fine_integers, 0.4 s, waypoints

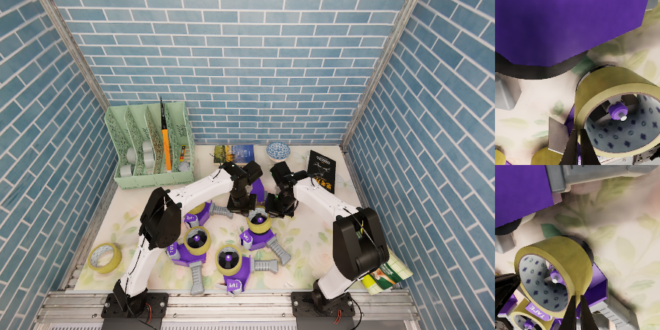R 279 -152 98, 4 26 -96, -17 -95 -27, 5. L 290 -57 81, -9 -20 -97, -15 -97 22, 4. Camera -124 -48 880, 64 -1 -77, -1 -100 1
27855,-15186,9778,-28600,2603,-268,478,29021,-5661,8082,29176,-2313,-1065,373

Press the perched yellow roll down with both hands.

26695,-15605,6383,-28839,2580,362,400,28748,-6053,5545,29126,-2520,-1185,336
